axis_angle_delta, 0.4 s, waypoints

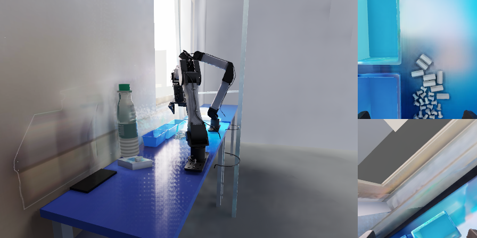R 289 -326 326, 66 -10 -74, -53 -76 -37, 92. L 196 -123 144, -1 -36 -93, -100 5 -1, 91. Camera -152 1117 350, 27 -94 -19, -96 -28 0

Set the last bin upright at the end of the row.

right position: -0.9 0.1 -0.4; rotation: 0.22 0.97 0.00 2.3; gripper: 9.2
left position: -1.4 2.7 1.3; rotation: 0.40 0.92 0.00 4.1; gripper: 9.2
